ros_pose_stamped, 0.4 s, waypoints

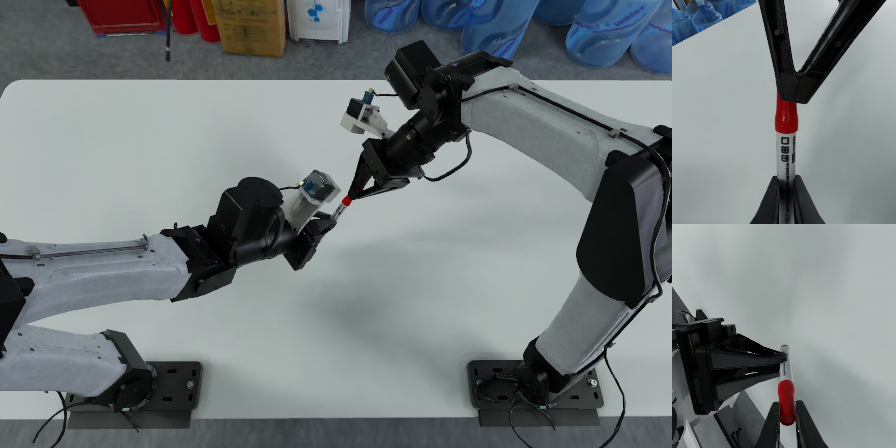R 268 -36 145, -20 61 -76, 42 -65 -63, 13. L 241 13 93, 48 -70 -53, -82 -57 0, 12. Camera -80 5 715, 46 -1 -89, -1 -100 1
right_pose: {position: {x: 0.2682, y: -0.0357, z: 0.1449}, orientation: {x: -0.908, y: -0.239, z: 0.019, w: 0.343}}
right_gripper: {position: 0.0132}
left_pose: {position: {x: 0.2413, y: 0.0130, z: 0.0935}, orientation: {x: 0.773, y: -0.407, z: 0.430, w: 0.226}}
left_gripper: {position: 0.0117}

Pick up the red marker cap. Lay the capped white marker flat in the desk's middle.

right_pose: {position: {x: 0.2671, y: -0.0346, z: 0.1433}, orientation: {x: -0.911, y: -0.246, z: 0.011, w: 0.332}}
right_gripper: {position: 0.0000}
left_pose: {position: {x: 0.2415, y: 0.0135, z: 0.0941}, orientation: {x: 0.773, y: -0.405, z: 0.432, w: 0.227}}
left_gripper: {position: 0.0000}
